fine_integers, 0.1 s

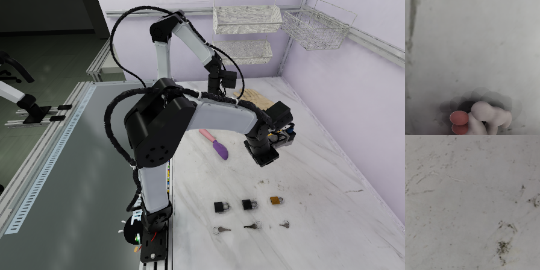R 373 -162 100, 39 9 -92, 25 -97 1, 12. L 252 240 14, -2 1 -100, -80 -59 1, 86. Camera 126 -501 615, 7 68 -73, 99 -10 0
37280,-16171,10016,-30099,-3900,-6249,1164,25199,23998,1380,-28028,14158,350,8588

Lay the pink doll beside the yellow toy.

37296,-16172,10024,-30099,-3899,-6250,1170,25224,24005,1727,-28014,14154,346,8572
